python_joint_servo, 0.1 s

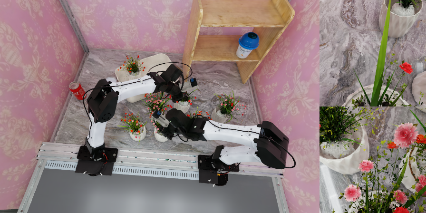R joints 67 68 34 -11 1 0, 135 -2 108, 28 64 -71, 91 -40 0, 19. L joints -49 114 91 -27 22 22, 298 -131 144, 10 -70 -70, -98 -18 4, 18. Camera -193 -15 902, 49 2 -87, 7 -100 1
right.servo_j([1.163, 1.191, 0.601, -0.183, 0.011, -0.002])
right.gripper.move(0.019)
left.servo_j([-0.850, 1.988, 1.588, -0.466, 0.386, 0.376])
left.gripper.move(0.018)

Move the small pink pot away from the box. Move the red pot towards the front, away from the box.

right.servo_j([1.161, 1.167, 0.649, -0.261, 0.017, 0.002])
right.gripper.move(0.000)
left.servo_j([-0.852, 1.920, 1.746, -0.628, 0.384, 0.375])
left.gripper.move(0.000)
